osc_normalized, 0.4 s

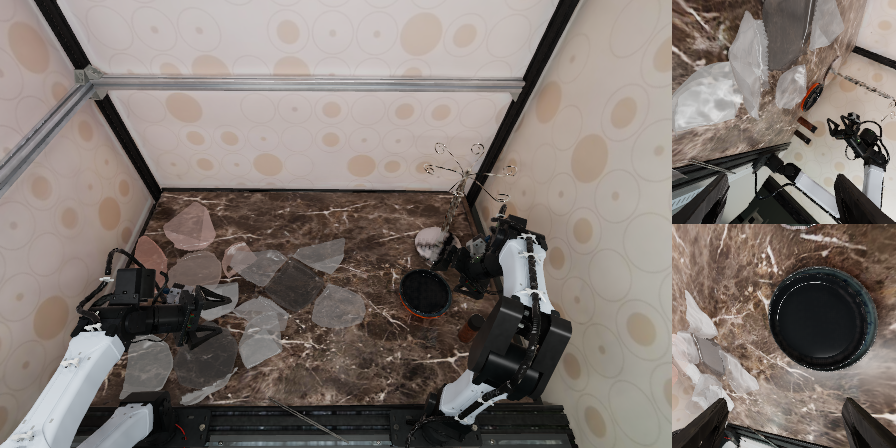R 310 -357 155, 26 43 -87, -44 -74 -50, 79. L 198 181 173, 31 -77 -56, 55 -34 76, 79. Camera -114 -64 893, 63 -2 -78, 0 -100 2

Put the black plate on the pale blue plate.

[-0.002, 0.001, -0.001, 0.000, 0.000, 0.000, -0.61, 0.000, 0.000, 0.000, 0.000, 0.000, 0.000, -0.62]
